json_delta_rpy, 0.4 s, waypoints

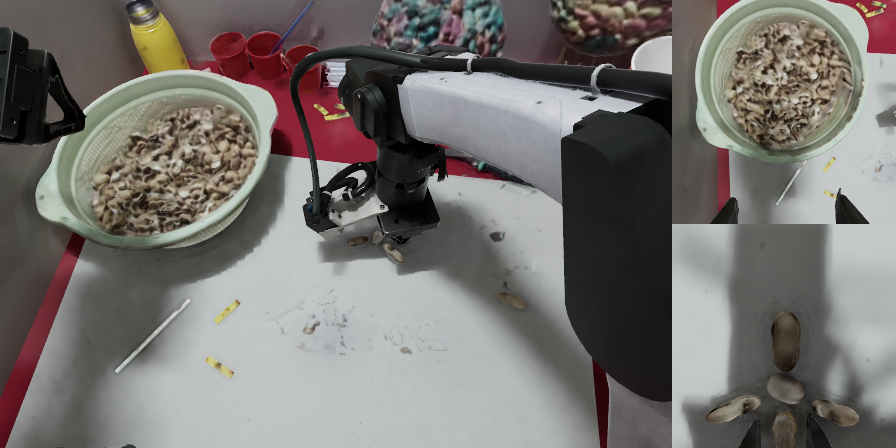R 338 -31 16, -2 -2 -100, 95 30 -2, 24. L 277 270 286, 45 -2 -89, -5 -100 0, 53. Camera 51 5 551, 48 7 -88, 8 -100 -4

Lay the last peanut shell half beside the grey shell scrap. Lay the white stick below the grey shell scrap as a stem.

{"right": {"position": {"x": 3.7, "y": 2.9, "z": 19.2}, "rotation": {"roll": 1.4, "pitch": -2.5, "yaw": 0.0}, "grip": 0.25}, "left": {"position": {"x": -25.0, "y": -1.5, "z": -51.7}, "rotation": {"roll": -0.1, "pitch": 0.3, "yaw": -8.4}, "grip": 0.22}}
